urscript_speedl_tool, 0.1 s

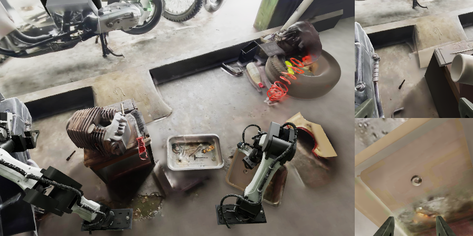R 414 1098 430, 1 100 -2, 82 1 57, 47. L -585 676 388, -4 56 83, 100 -3 6, 94. Camera 865, 0 83 56, 100 0 0

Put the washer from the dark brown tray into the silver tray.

speedl(in_tool([-0.005, 0.008, 0.024, 0.02, 0.00, 0.05]), a=5) # right
rq_move(124) # right
speedl(in_tool([0.000, 0.000, 0.000, 0.00, 0.00, 0.00]), a=5) # left
rq_move(0) # left
